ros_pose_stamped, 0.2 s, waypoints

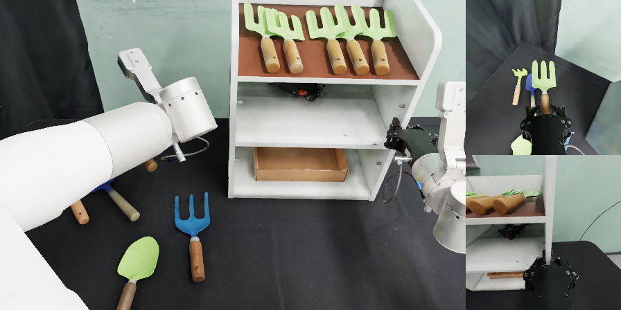R 553 -149 216, 98 -5 -21, -5 -100 0, 11. L 581 344 132, 47 44 -76, 59 -80 -10, 21. Camera 0 197 719, 69 -5 -72, -4 -100 3
right_pose: {position: {x: 0.5532, y: -0.1495, z: 0.2162}, orientation: {x: 0.778, y: -0.017, z: 0.628, w: 0.016}}
right_gripper: {position: 0.0111}
left_pose: {position: {x: 0.5809, y: 0.3440, z: 0.1321}, orientation: {x: -0.898, y: -0.276, z: -0.309, w: 0.151}}
left_gripper: {position: 0.0208}

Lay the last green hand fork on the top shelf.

right_pose: {position: {x: 0.5531, y: -0.1493, z: 0.2164}, orientation: {x: 0.780, y: -0.015, z: 0.625, w: 0.017}}
right_gripper: {position: 0.0000}
left_pose: {position: {x: 0.5817, y: 0.3144, z: 0.2308}, orientation: {x: -0.903, y: -0.200, z: -0.368, w: 0.093}}
left_gripper: {position: 0.0000}
